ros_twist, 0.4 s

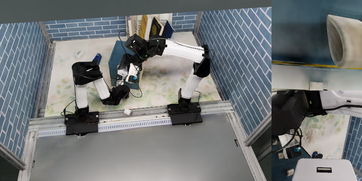R 89 41 313, 17 61 -77, 0 78 62, 49. L 193 41 36, 84 -33 -43, -29 -95 16, 15. Camera -696 67 1150, 61 -7 -79, -11 -99 0

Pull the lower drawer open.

right_twist: {linear: {x: 0.000, y: 0.000, z: 0.000}, angular: {x: 0.00, y: 0.00, z: 0.00}}
right_gripper: {position: 0.036}
left_twist: {linear: {x: -0.104, y: 0.039, z: 0.000}, angular: {x: 0.07, y: 0.21, z: -0.03}}
left_gripper: {position: 0.009}
